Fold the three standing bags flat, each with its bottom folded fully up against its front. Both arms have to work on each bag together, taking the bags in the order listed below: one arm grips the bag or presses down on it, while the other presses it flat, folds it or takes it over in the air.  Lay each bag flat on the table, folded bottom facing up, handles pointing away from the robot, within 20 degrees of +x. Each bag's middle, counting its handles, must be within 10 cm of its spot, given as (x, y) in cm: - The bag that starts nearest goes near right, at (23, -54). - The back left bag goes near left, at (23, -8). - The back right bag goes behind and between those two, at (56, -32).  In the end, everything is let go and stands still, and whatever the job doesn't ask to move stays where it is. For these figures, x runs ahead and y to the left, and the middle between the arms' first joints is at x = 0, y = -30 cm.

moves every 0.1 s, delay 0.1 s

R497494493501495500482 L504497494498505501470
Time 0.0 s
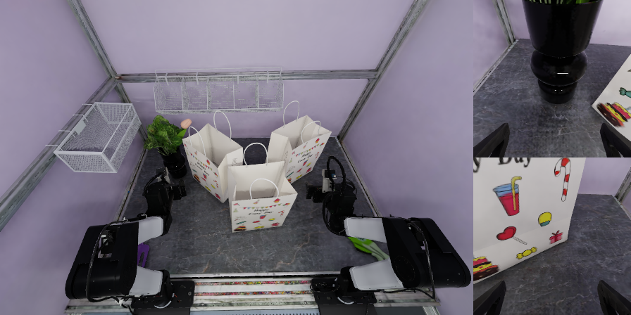C550 R591679363497541591600497505091 L426677362484539591599503516091

R494487485501490501482 L509493489496510501470
R487475472503483502473 L522488476492517502460
R480465463505478502481 L532487465489523503468
R471463457505474502472 L542493454486526504460
R465468454503472502482 L548503447482527504465
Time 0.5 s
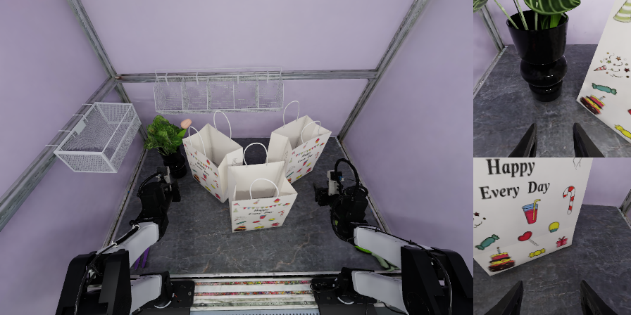C550 R590671357487536592599498514056 L431670358494540592600504504035

R461474451502473503491 L552511441480526504478
R459478449501474503500 L554514437479525504500
R457479447501475503500 L550510433479523504500
R456477446501476503500 L545505431480522505500
R453473445503476503500 L539498429481520505500
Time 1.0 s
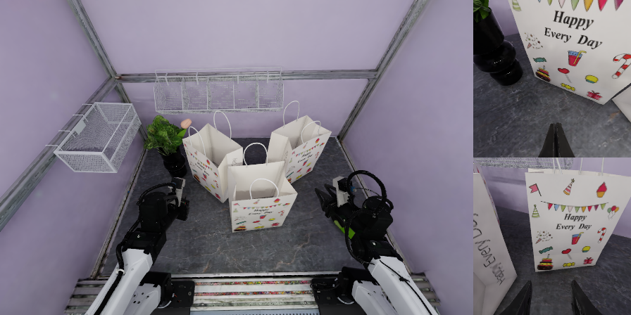C550 R578650339458521588590496544038 L452664337522552582595508470000

R451467445505476503500 L534494426481519506500
R451461447509478503500 L525494425481517507500
R454459450510481503500 L516492426482514507500
R460465458511485502500 L504495434482511508500
R469467468512491502500 L497495442484508508500
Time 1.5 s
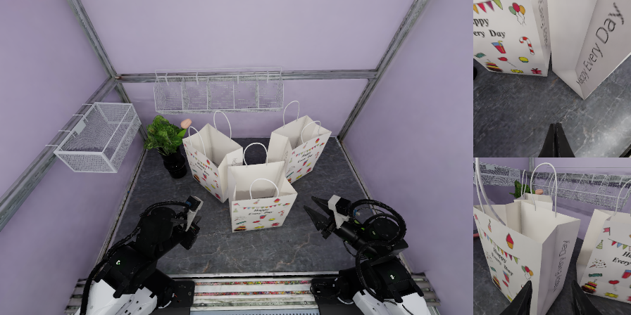C550 R556635316429507570569489571038 L470655310544563563579506439000

R477471480513496501500 L490497454486505507500
R481472488515499501500 L487497462488504507500
R489472497516502502500 L486499473490502506500
R493473503516503503500 L488499481492501505500
R499478505512504503500 L491502489494500504500
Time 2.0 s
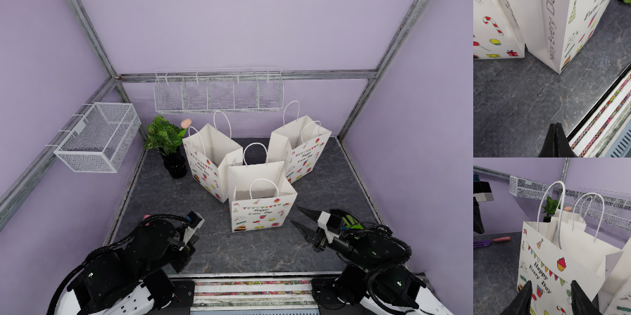C550 R543629306419500558557479579038 L470652295547573549571502430000

R501483504509503503500 L494503492496500502500
R502488502506502503500 L496502495497500502500
R502491501504502502500 L498501496
R502493501503502502500 L499500497
R501495501502501502500 L499499498
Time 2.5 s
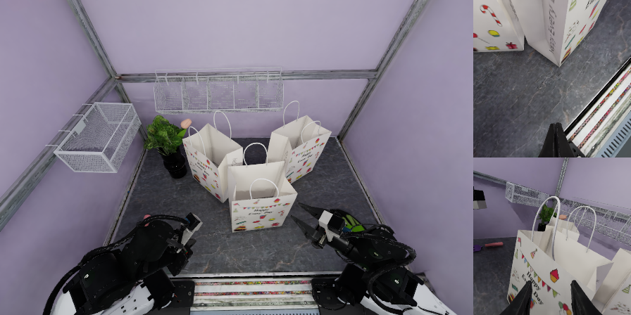C550 R543626307420494560559474576038 L468652293545576547571502430000

R501495500
R500497500
hold
hold
hold
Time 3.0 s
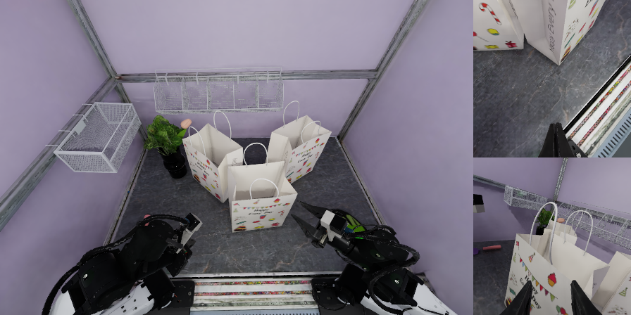C550 R543624307421491560560474575038 L468652292544577546571501429000

R500502500
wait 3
R493500503
R487499507
R479497513
R477494516
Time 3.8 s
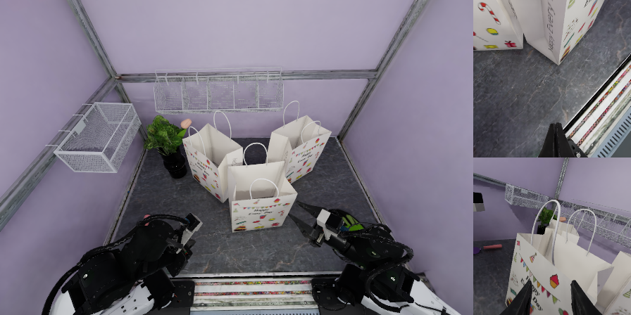C550 R541626308420494560559474576038 L468652292545577546571501429000

R480487514503502502500
R488480509505502504500
R492474507506502506500
R494472507506501507500
R492472507505501506500
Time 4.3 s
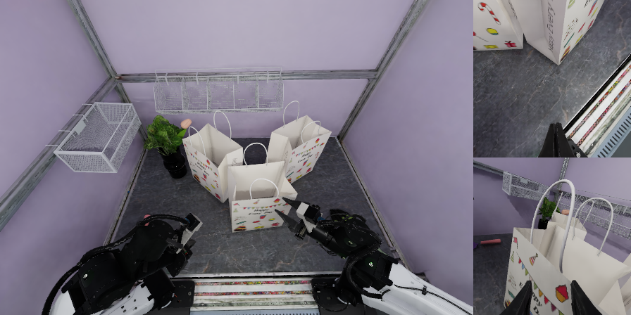C550 R533629314421499561559474576038 L468652292545577546571501429000

R492476506504500505500
R494476504504500505500
R494477503505500505500
R494478504504500505500
R493478504504500504500
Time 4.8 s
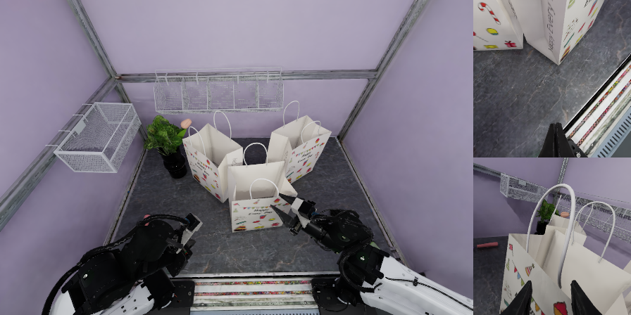C550 R530628316421498561559473576038 L468652292545577546571501429000

R496477502504500504500
R498478501504500504500
R500480499504500504500
R500480499504500504500
R500481499503500504500
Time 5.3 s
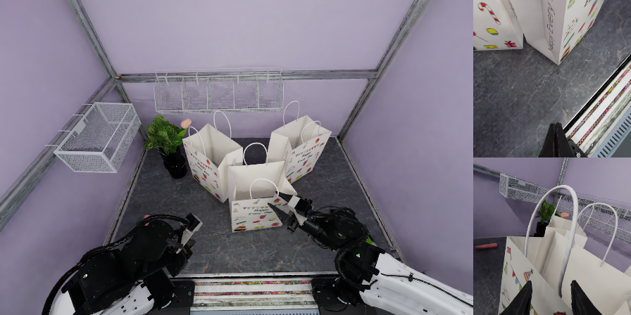C550 R528628317421498561559473576038 L468652292545577546571501429000

R500482499503500504500
R500484499503500503500
R500490499
R500496499
hold
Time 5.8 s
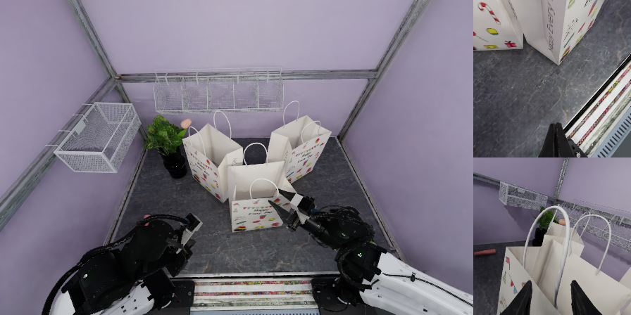C550 R528623317421493561560473575038 L468652292545577546571501429000

hold
hold
R500501500500500500461
R500501500499500500461
R500501500499500500484
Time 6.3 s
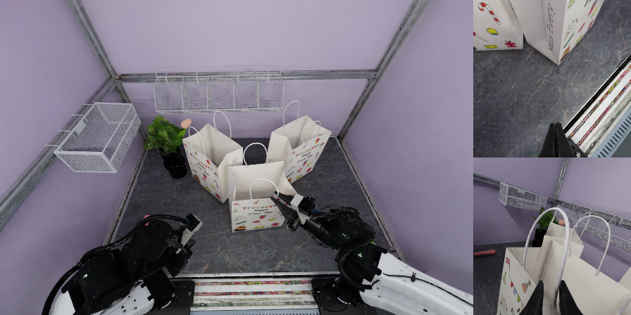C550 R528623317421493561560473575009 L468652292545577546571501429000

hold
hold
hold
R500489500
R500477500
R500478500
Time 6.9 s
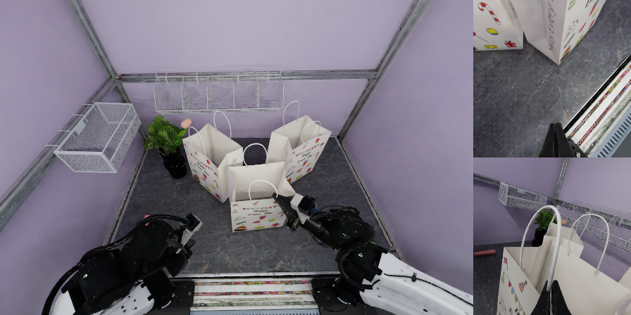C550 R528622317421493561560473575003 L468652292545577546571501429000

R500488500
R500504500
R499510501498500497498
R499508501
R499506501
